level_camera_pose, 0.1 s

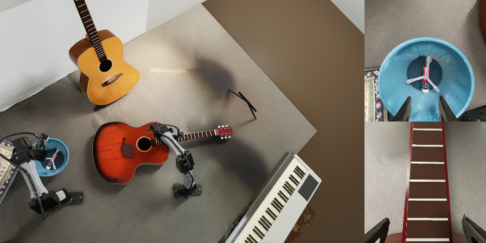R 277 1557 365, 60 79 12, 21 -1 -98, 92. L -507 1453 229, 11 94 32, 95 -1 -30, 34. Camera 1664, 20 93 30, 98 -21 0
R569889341560579512521499402092 L373863307511594532595499470034

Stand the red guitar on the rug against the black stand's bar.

R571890341563577512521498402092 L373863307511594532595499470035
